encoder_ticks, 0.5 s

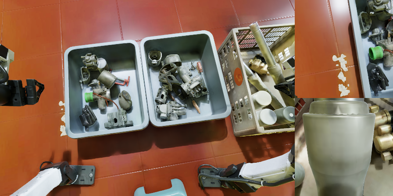R joints -41 111 96 -70 -30 -77, 346 -499 136, 39 33 -86, 62 -78 -2, 33. L joints 13 74 95 -83 7 12, 268 352 296, 48 -1 -88, -1 -100 1, 91. Camera 102 -10 784, 27 2 -96, 2 -100 -1
1581,3315,3144,1246,1707,1167,33,2194,2893,3126,1108,2128,2183,91

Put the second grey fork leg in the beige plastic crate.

1604,3314,3077,1311,1671,1182,0,2194,2893,3126,1108,2128,2183,91
